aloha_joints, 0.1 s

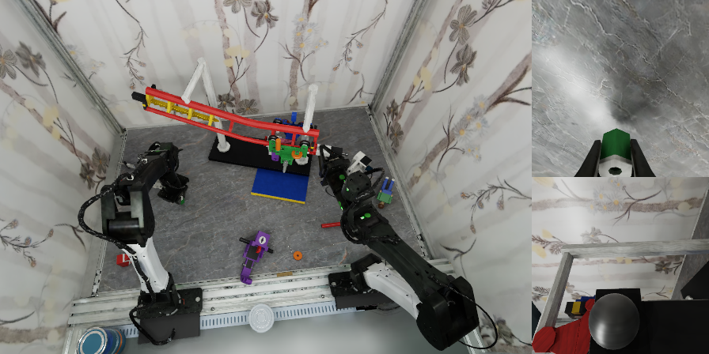R joints 21 50 29 23 9 92, 330 -206 292, 98 21 0, 0 3 -100, 19. L joints -4 114 81 -58 1 -64, 352 287 38, -5 0 -100, 86 -51 -4, 25. Camera -129 -4 961, 50 -3 -86, -10 -99 -2
[-0.064, 1.996, 1.409, -1.021, 0.020, -1.117, 0.26, 0.362, 0.870, 0.507, 0.396, 0.149, 1.603, 0.20]

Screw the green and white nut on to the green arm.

[-0.066, 1.958, 1.428, -1.044, 0.027, -1.118, 0.10, 0.362, 0.870, 0.507, 0.396, 0.149, 1.603, 0.04]
